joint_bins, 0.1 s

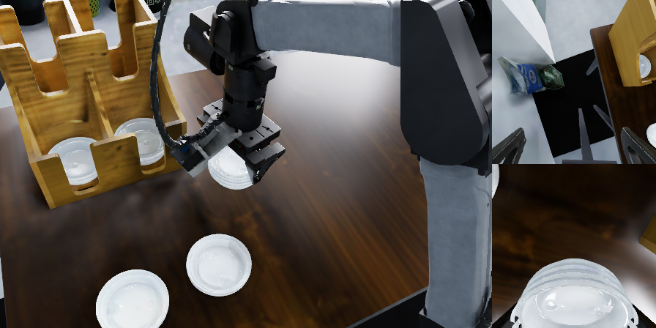R joints 30 118 94 -66 1 -90, 340 -118 66, 0 -1 -100, 87 49 0, 89. L joints 14 77 99 -83 5 12, 278 361 313, 49 3 -87, 1 -100 -3, 93. Camera -83 7 554, 63 -21 -75, -21 -97 10

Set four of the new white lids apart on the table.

128 130 126 132 128 128 234 128 128 128 128 128 128 255
